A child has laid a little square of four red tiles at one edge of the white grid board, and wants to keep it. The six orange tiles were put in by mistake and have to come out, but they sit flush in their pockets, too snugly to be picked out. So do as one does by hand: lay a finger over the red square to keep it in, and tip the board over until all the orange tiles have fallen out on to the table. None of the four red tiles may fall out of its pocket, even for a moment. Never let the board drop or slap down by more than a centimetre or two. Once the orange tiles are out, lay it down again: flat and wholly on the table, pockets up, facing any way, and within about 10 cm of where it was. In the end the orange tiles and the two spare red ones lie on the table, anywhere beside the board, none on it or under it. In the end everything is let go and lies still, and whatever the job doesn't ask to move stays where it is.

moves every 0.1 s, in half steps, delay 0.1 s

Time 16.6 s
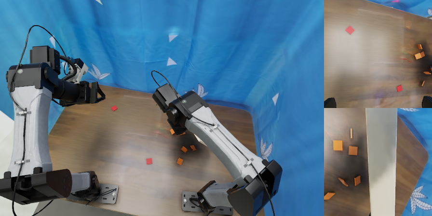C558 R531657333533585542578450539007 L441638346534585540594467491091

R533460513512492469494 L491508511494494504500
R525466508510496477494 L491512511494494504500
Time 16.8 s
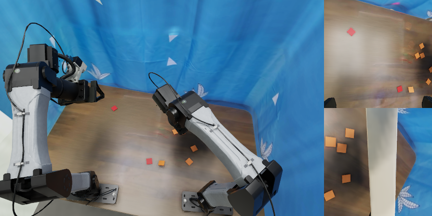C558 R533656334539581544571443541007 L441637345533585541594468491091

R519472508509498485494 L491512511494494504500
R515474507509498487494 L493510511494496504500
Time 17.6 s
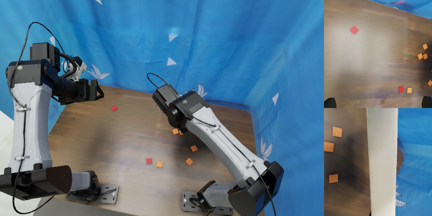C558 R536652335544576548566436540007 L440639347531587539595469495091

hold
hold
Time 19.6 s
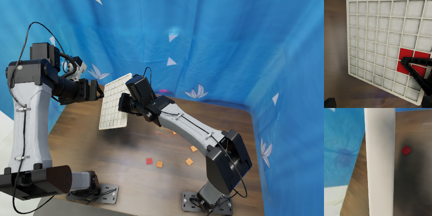C558 R459662352432559543571568518007 L440639347531587539595469495091

R438624401440466547494
R453630404445464538494
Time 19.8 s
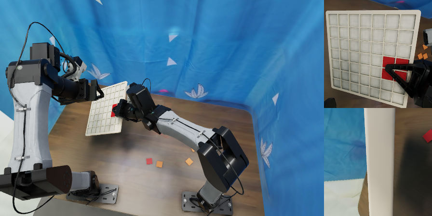C558 R452668348420550534557581515007 L440639347531587539595469495091

R474628422454470523494
R491624439463478509494
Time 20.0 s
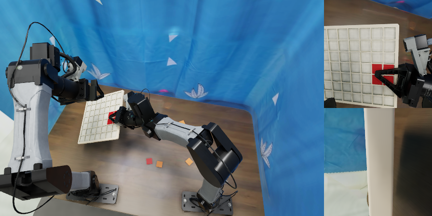C558 R448676343413543525547588510007 L440639347531587539595469495091

R498610454474482502494
R501598462482486503494
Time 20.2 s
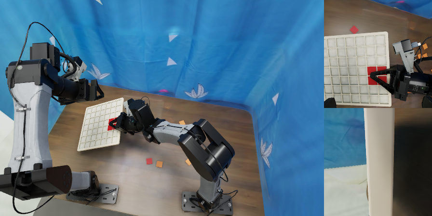C558 R448684341412543521545589506007 L440639347531587539595469495091

R501578464486486501494
R505568464486486499494
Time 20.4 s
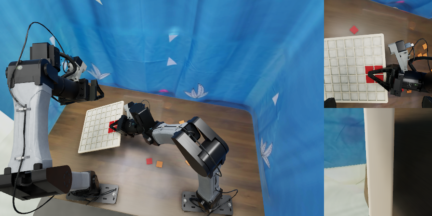C558 R447690341411542520544590505007 L440639347531587539595469495091

R503548466488486499494
R502534468488486501494
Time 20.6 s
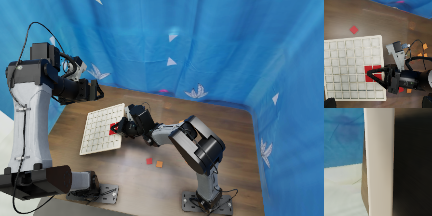C558 R447693341412543519544590504007 L440639347531587539595469495091

R505534466488486501514
R508540469490486501510
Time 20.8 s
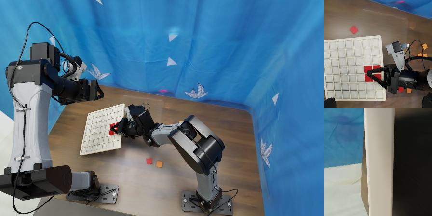C558 R447693340412543519544590504008 L440639347531587539595469494091

R512552469490488501523
R516566469488488497515
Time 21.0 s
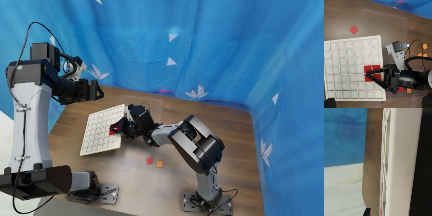C558 R447692341411541519543590506021 L440639347531587539595469494091

R521574468486488495525
R520570469486488497518
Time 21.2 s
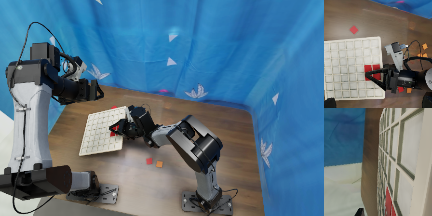C558 R447695340411541519543590505037 L440639347531587539595469494091

R528564470488488497523
R540560473488488497515
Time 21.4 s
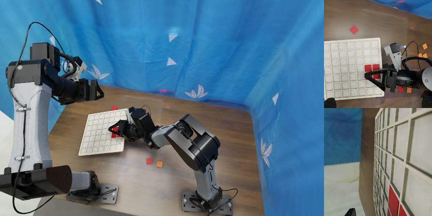C558 R448697339411541518543590505053 L440639347531587539595469494091

R546554476489490487509
R546548477492490477500
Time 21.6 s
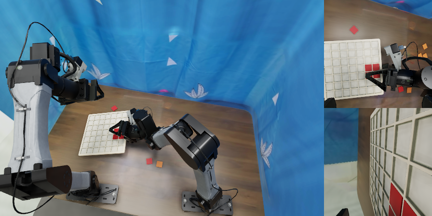C558 R450700339411543517544590504064 L440639347531587539595469494091

R538536477496488474500
R529506488504490476500
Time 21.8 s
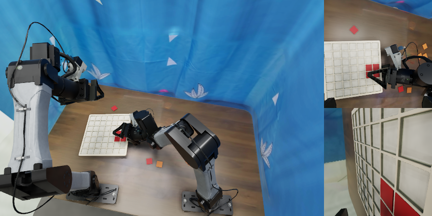C558 R453705337415551514551586500066 L440639347531587539595469494091

R534504497506492476500
R538504501508494475500
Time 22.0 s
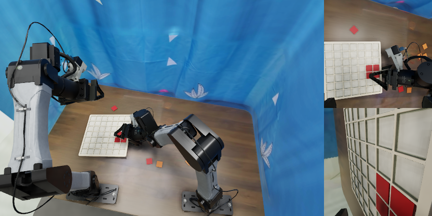C558 R455705336419557512558582500066 L440639347531587539595469494091

R556502506507494485500
R569500511509496493500
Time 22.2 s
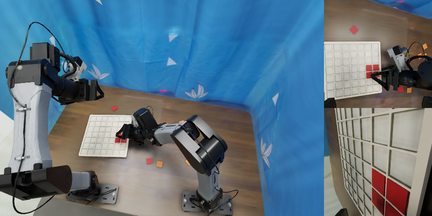C558 R458705336423563512564577501066 L440639347531587539595469494091

R579478510506496500500
R585464493500492500500
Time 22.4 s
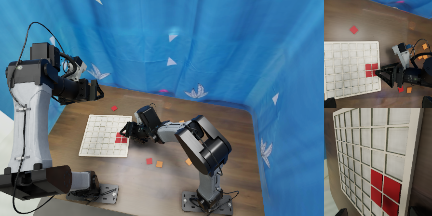C558 R464704339425565515566575503066 L440639347531587539595469494091

R567444485498490504500
R548430482499488508500
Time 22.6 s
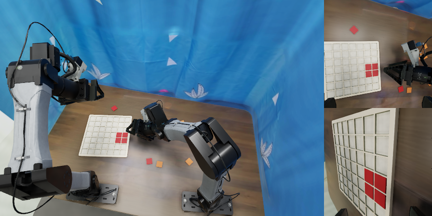C558 R471700341428567517568573501066 L440639347531587539595469494091

R526442480499486510500
R509450485499488510500
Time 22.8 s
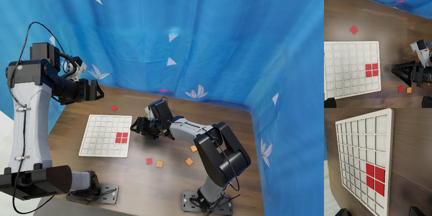C558 R475695340428567516569573502066 L440639347531587539595469494091

R499468490499488510500
R497482490497490510500
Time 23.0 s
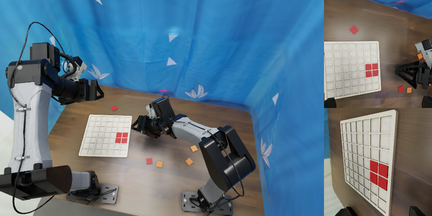C558 R476692340428567516568573503066 L440639347531587539595469494091

R497490490497492510500
R499494488495492510500
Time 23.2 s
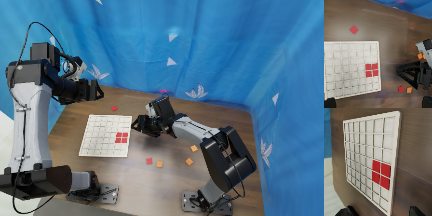C558 R476691340427567516568573504066 L440639347531587539595469494091

R499494488495492508500
R499494488495492508500
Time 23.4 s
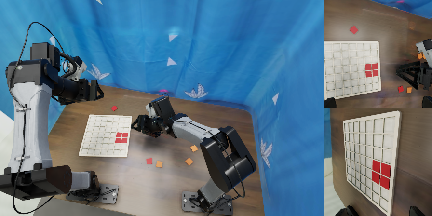C558 R476691340427567516568573504066 L440639347531587539595469494091

R497494490495494508500
R497496490498494506500
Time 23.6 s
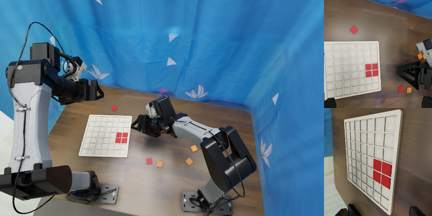C558 R476691339426566515567574504066 L440639347531587539595469494091

R499498492
R500500496
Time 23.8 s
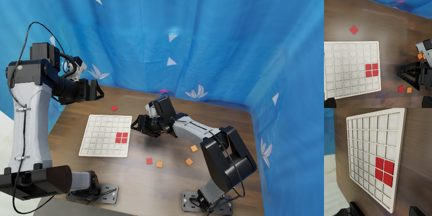C558 R476690339425564513565575505066 L440639347531587539595469494091

R502504498
R502506498
